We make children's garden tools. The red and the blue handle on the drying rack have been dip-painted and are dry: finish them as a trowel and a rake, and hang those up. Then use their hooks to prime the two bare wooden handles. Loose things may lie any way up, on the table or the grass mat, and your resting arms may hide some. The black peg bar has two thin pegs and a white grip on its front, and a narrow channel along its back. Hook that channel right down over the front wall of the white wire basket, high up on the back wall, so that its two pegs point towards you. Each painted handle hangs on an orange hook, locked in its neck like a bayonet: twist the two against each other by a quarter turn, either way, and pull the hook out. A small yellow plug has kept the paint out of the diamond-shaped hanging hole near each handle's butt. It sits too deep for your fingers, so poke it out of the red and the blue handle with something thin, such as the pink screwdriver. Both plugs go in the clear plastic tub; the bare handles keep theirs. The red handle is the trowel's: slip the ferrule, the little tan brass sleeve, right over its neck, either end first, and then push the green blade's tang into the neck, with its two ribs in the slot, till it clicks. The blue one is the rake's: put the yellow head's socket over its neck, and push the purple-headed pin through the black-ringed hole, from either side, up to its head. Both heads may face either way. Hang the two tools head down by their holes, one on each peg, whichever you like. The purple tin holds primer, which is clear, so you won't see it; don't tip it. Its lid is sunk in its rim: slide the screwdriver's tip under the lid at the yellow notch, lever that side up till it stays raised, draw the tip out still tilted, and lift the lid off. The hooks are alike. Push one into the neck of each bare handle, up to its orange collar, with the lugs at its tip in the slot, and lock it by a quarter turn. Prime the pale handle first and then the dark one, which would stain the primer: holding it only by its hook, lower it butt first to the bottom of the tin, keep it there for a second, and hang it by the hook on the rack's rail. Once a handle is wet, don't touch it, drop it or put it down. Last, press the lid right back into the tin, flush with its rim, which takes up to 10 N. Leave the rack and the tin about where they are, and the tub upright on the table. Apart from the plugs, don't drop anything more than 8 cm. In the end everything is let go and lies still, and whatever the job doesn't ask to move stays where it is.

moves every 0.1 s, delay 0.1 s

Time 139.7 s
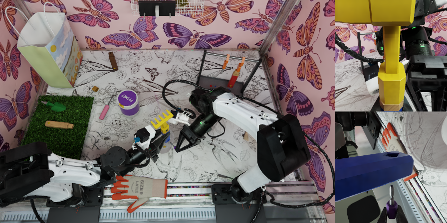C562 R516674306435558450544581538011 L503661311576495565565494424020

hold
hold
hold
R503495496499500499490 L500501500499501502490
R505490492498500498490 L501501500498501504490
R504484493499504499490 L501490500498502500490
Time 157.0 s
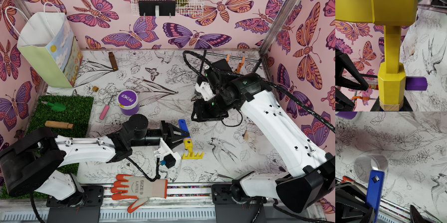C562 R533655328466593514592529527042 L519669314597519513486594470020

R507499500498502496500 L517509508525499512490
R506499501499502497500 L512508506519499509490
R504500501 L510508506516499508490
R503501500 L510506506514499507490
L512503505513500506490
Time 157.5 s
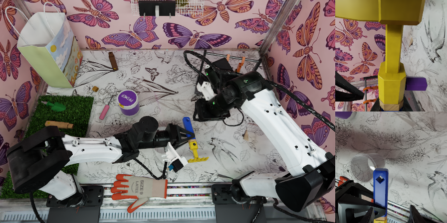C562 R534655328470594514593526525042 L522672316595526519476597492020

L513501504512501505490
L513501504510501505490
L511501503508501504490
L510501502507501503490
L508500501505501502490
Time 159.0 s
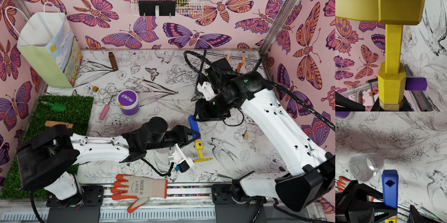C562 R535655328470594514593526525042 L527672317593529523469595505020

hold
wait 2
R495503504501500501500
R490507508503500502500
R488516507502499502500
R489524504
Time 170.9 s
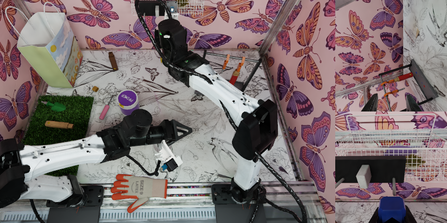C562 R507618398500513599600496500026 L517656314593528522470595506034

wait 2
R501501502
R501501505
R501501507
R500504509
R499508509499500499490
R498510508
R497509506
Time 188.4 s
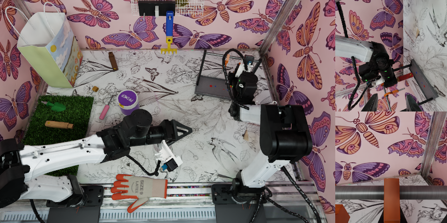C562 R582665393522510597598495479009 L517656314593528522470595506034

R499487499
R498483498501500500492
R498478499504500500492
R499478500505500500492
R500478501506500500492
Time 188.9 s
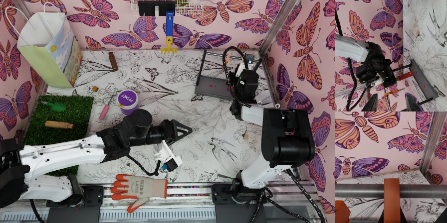C562 R582665392522516596598494479009 L517656314593528522470595506034

R500479501507500500492
R500479502507500500492
R500479502507500500492
R500479502507500500492
R500480502507500500492
R500482502507500500492
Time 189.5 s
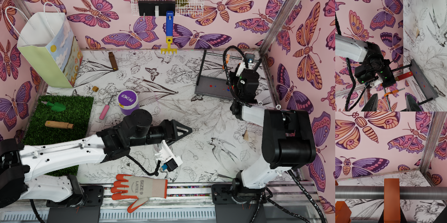C562 R582663392522515596598494479009 L517656314593528522470595506034

R500487502505500500492
R500492501504500500491
R500495500
R500498500
hold
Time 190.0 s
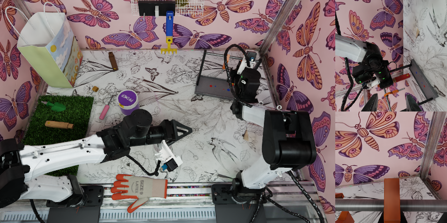C562 R582659392522510597598495479010 L517656314593528522470595506034

hold
R500503499
R500503499
R500503499
R500503499
R500503499
R500503499
R500503499
R495502498 L499499502497498498500
R489502497499498500491 L497499504495497496500
R481502495499496500491 L496497506491495492500
R475503493499495500491 L494497507487493490500
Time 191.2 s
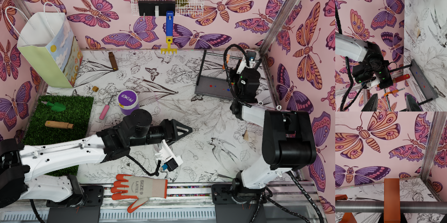C562 R580658392520509598598495481010 L517656315594527522472596503034

R472505491498494500491 L490498509483491487500
R472506491498494500491 L488498510481490485500
R474506491498495500491 L486499511480489484500
R475506491498495500491 L485498512479489483500
R481506486498497500491 L485496512479489482505
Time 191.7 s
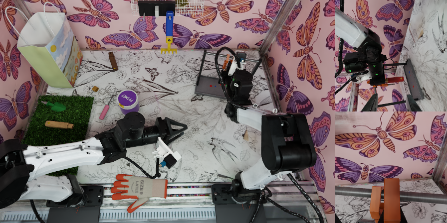C562 R569658390511508599599495490010 L513659316594520528486597479034

R487505482 L484495513479488481505
R487502477500499501491 L483495513479488481505
R484499476501498501491 L483496513479488481500
R476498474502495501491 L483495513480489482500
R471496473504493501491 L484496512481489482500
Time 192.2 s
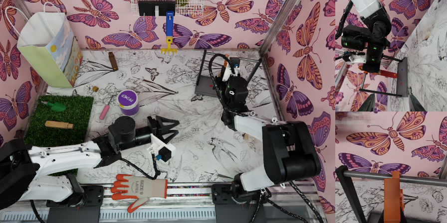C562 R561657382505507600600495495010 L508661318593511535507588453041

R473495476504493502491 L486496511484491485500
R472495476504493502491 L487498511486491486500
R471495475504492502491 L487500511486492487500
R467496472504491501491 L487503511486492488500
R477498479503494501491 L489504509489493491500
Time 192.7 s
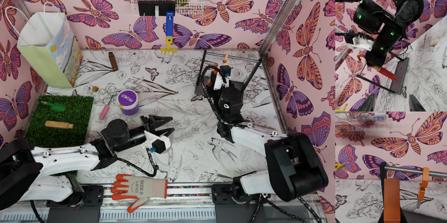C562 R548654372491501600600496509010 L504660320591503541525576440041

R478498479503494501491 L490506509488493492500
R477498477504493501491 L488507509488493491500
R470498472504491501491 L487509511486492490500
R477498479503493501491 L489509510489493493500
R478497479503493501491 L489507510489493492505
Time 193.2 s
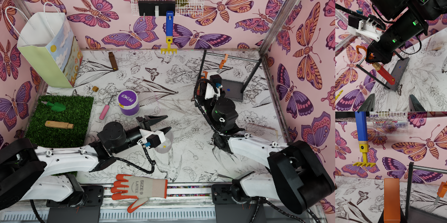C562 R536652363478496598598497522010 L501662321589501546535564432041

R477497476503492501491 L487506509488493491505
R471498470504489500491 L485510510486492490500
R478499477503492500491 L488510509489494492500
R479499478503492500491 L488509509489494492500
R477499476503491500491 L487508509488493491500
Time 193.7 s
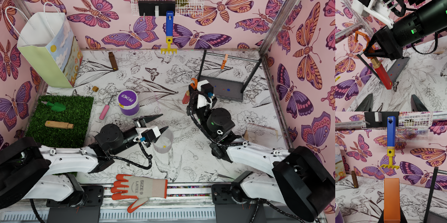C562 R527650354466490594594497533010 L499663322586498551544551426045

R471498469503489500491 L486509509487492490500
R479499477502492500491 L488509508490493492500
R480500478502492500491 L488510509490493493500
R482501479502493500491 L487510508490494493500
R479503476501491500491 L487510508490494493500
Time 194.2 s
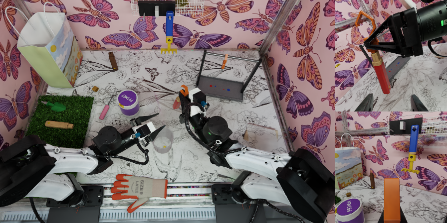C562 R517647345453486587588496547010 L496664323583497556553537424045

R483502480501493500491 L489511507491494495500
R488502485501495500491 L491510506493495496500
R490503487501496499491 L492509506494495497500
R491505488500496499491 L492510505495496498500
R493505490500497499491 L492510505496496499500
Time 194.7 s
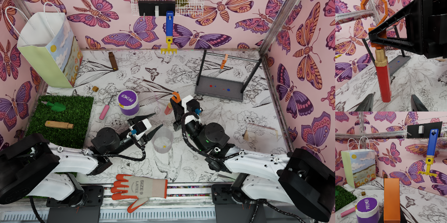C562 R511646339446483582584496554010 L494666324581497558557529423045

R494505491499497499491 L493510505496496499500
R496506493 L494509504497496500500
R496506493499498498491 L494509504497496500500
R495508493499498498491 L493510504496496500500
R494508493499498498491 L493511504496496500500
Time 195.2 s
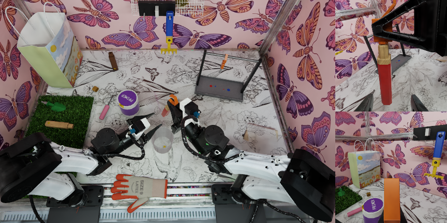C562 R508645336443481580582496558010 L493667325580497560558525423045

R495509495499498498491 L493511504496497500500
R498509497 L494510504497497500500
R499509499 L495508503498497501500
R499510499498500497491 L496507502
R499510499498500497491 L496507502
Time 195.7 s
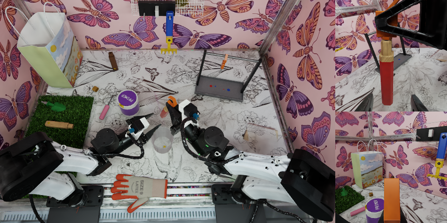C562 R508645335442481579581495559010 L493667325580498561559523423045

R498510499498500497491 L496507502
R498509499498500498491 L496506502
R499508500 L498504502
R500507501 L498502502
R500506501
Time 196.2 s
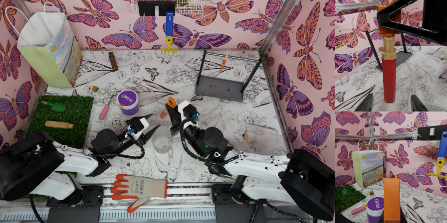C562 R507646334441482579580495559010 L492669325579499562560523424045

R500504501
R500502501
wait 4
L505500502499502500500
L510500504499503500500
L517499510499503499500
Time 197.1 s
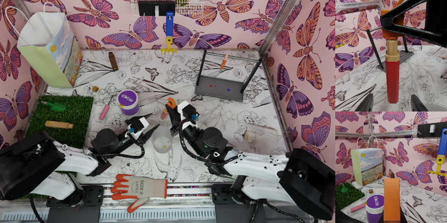C562 R507647334441483579581495559010 L492670326578501563561523424045

L522495513499504499500
L522492513500504498500
L516492508500504498500
L514496506500503499500
L513497505
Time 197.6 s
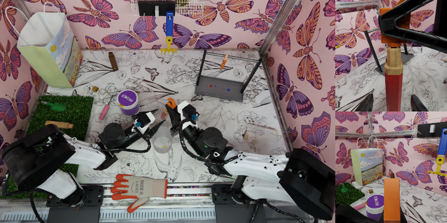C562 R507647334441483579581495559010 L497669330579500562560522423045

L514496506
L514495505
L512497503
L512498503
L512498504
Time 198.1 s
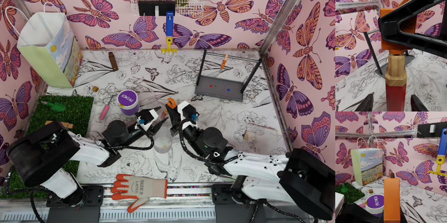C562 R507647334441483579581495559010 L500669333579499562560522423045

L512497504
L510498502
L508499500
L508500499
L507499499
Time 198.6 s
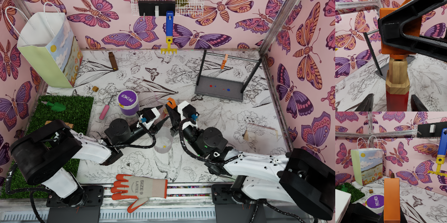C562 R507647334441483579581495559010 L501669334579499562560522423045

L507498499
L506498500
L504499499
L502500499
hold
